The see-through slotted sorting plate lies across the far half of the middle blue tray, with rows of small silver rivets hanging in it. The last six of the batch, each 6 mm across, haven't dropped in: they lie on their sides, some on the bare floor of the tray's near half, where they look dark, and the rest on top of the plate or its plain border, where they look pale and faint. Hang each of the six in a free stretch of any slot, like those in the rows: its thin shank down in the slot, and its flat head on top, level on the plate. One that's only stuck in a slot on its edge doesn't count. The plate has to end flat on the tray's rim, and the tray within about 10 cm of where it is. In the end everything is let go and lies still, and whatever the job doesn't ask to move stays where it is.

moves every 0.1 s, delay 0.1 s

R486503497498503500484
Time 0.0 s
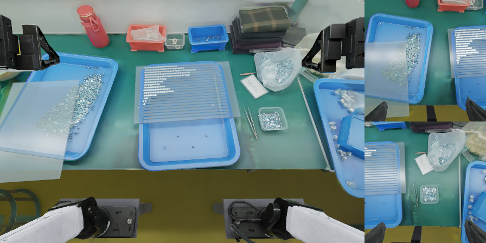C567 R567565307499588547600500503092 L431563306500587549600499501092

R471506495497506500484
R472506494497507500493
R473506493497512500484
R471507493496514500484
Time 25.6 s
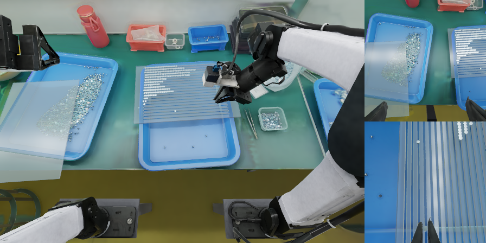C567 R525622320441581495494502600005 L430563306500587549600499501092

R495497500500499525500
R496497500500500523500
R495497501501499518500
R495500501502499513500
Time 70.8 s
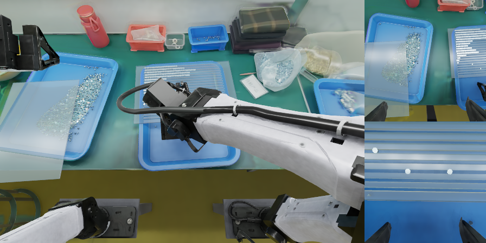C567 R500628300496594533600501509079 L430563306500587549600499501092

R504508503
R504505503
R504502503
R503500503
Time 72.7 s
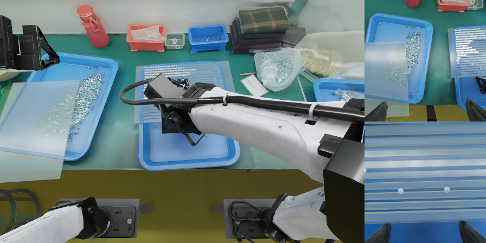C567 R500631305499594533600499505079 L430563306500587549600499501092

R491485523503498503500
R491485524504498502500
R491486524504498502500
R492486525504498502500
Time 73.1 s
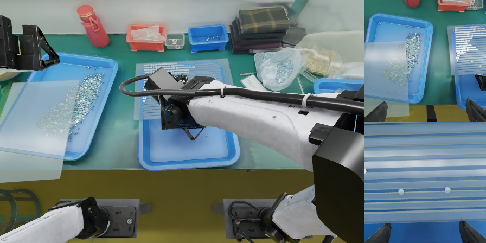C567 R499631309499595532600499505079 L430563306500587549600499501092

R492486525504498502500
R492486526504498502500
R493486526504498503500
R493485525504498503500
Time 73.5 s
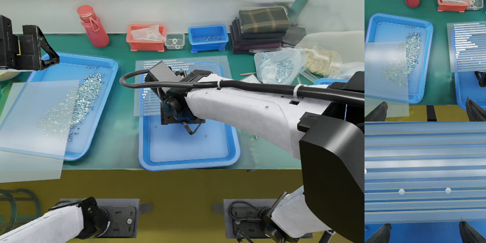C567 R499631312499595532600499505079 L430563306500587549600499501092

R495488519504498502500
R496490515503498501500
R497493512503498501500
R498494510502498500500
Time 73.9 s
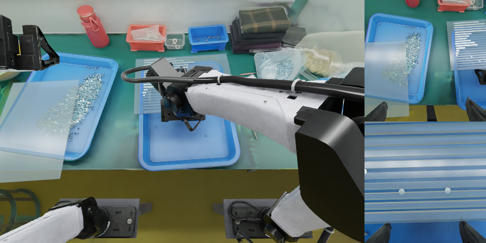C567 R499631314499595532600500506079 L430563306500587549600499501092

R500497508
R501498508
R501498507
R501498507
R501498507
R501498507
R501498507
R501498506
R500498504
R500498503
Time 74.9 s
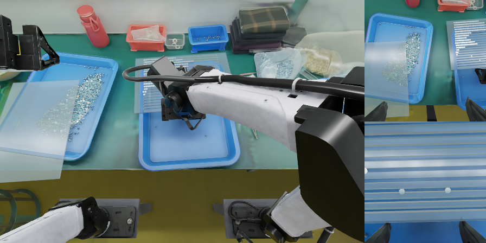C567 R499631315498595532600500507079 L430563306500587549600499501092

R500498503
R500498503
R498495492500500499495
R496492481500500500495
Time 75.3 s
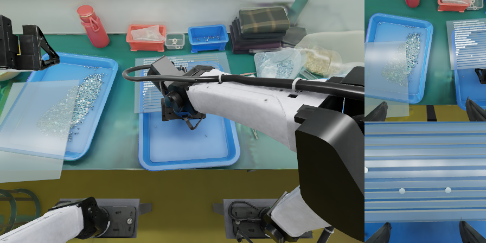C567 R500631315498595532600499508078 L430563306500587549600499501092

R493486484500493501494
R491481486499486502494
R483479489498479502494
R474479491497475503494
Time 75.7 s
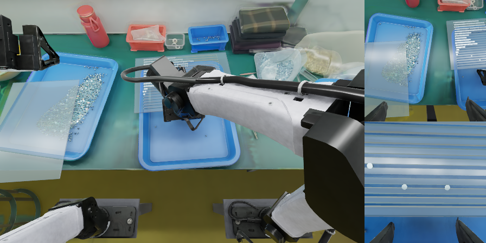C567 R500629314498594533599497513069 L430563306500587549600499501092

R465480491497473504494
R461483489496472504494
R460491483494471502494
R459497481493471500494
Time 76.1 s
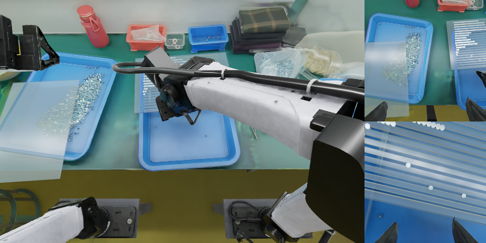C567 R492624314490595531592497539059 L430563306500587549600499501092

R459500480493471500494
R459500481494471501494
R461501481494472501494
R463502481494472500494
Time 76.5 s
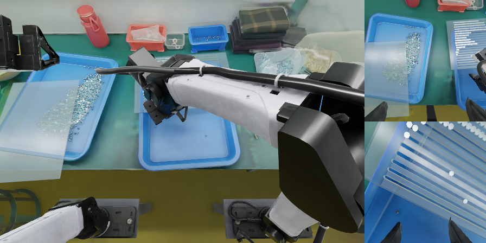C567 R483626312487596524578495562051 L430563306500587549600499501092

R469504482494474500494
R473504482494476500494
R481506482494482501494
R485506482494488502494
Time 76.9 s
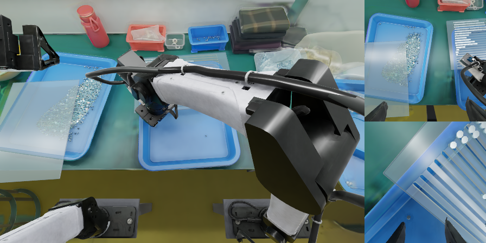C567 R478629311486597519563494577042 L430563306500587549600499501092

R487509481494492502494
R488511480493494502494
R489514479492495502494
R489516477492495502494
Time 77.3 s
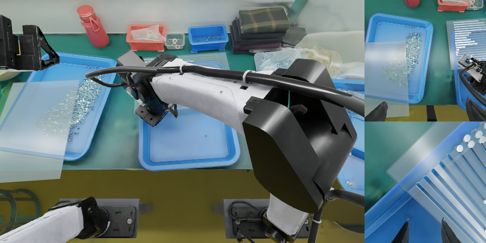C567 R478629312486597519561493579034 L430563306500587549600499501092

R490519476491495501494
R491521474490496501494
R491521474490496501494
R491521473490496501494
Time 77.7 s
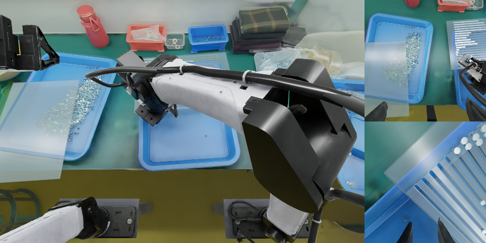C567 R479629312487597521560491579025 L430563306500587549600499501092

R490521472489496502494
R489520472489496502494
R489521471488495502494
R488521470488495503500
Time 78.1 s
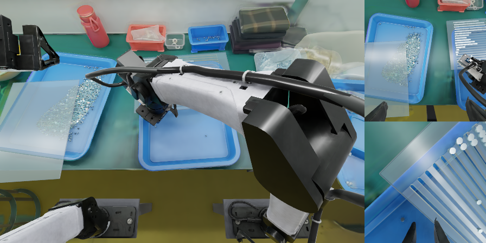C567 R479629313488597523560489579018 L430563306500587549600499501092

R488520470487495503500
R488521469487495503500
R488521469487496503500
R487522467487496503500
R485523465487496503500
R484524464487495503500
R485526464487495503500
R485528464487496503500
R485528464487496503500
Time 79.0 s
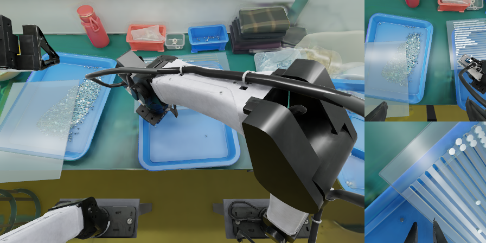C567 R479629313488596523560488579016 L430563306500587549600499501092

R485529464486496503500
R485529464486495503500
R485529464486495503500
R485529464486495503500
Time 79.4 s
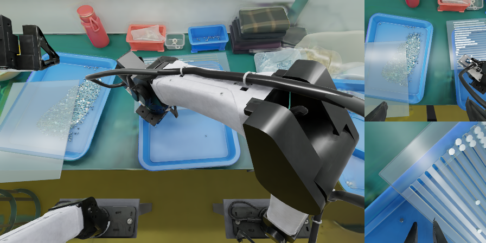C567 R479629313488596524560488579016 L430563306500587549600499501092

R485529464485495502500
R485529464485495502500
R485529464485495502500
R485529464486495502500
R485529464485495503500
R484531463485495502500
R484533462485495502500
R484535463485495502500
R484537462485495502500
R484537462485495503500
R484537462485495503500
